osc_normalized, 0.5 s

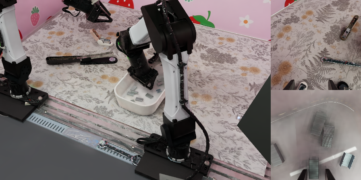R 239 -93 21, 28 -14 -95, -40 -92 2, 26. L 408 166 156, 49 -65 -58, -79 -62 2, 47. Camera -535 -444 795, 65 34 -69, 45 -89 -2

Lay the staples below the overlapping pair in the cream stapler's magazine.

[0.002, 0.003, -0.002, 0.011, 0.006, 0.006, 0.57, 0.000, 0.000, 0.000, 0.000, 0.000, 0.000, 0.02]
